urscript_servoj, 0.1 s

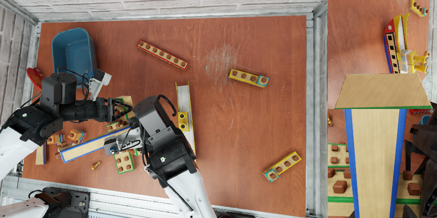R joints 33 96 72 -32 -33 -70, 303 -1 174, 9 72 -69, 90 23 36, 46. L joints -22 103 76 -32 36 -31, 362 43 152, 16 -70 -70, -10 -72 69, 63. Camera 318 -181 696, 9 17 -98, 7 -98 -17
servoj([0.5702, 1.6761, 1.2635, -0.5638, -0.5835, -1.2228]) # right
rq_move(130) # right
servoj([-0.3924, 1.7985, 1.3185, -0.5543, 0.6210, -0.5350]) # left
rq_move(83) # left

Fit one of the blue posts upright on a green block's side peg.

servoj([0.5676, 1.6733, 1.2686, -0.5830, -0.5656, -1.2252]) # right
rq_move(128) # right
servoj([-0.3928, 1.7910, 1.3184, -0.5393, 0.6266, -0.5460]) # left
rq_move(194) # left
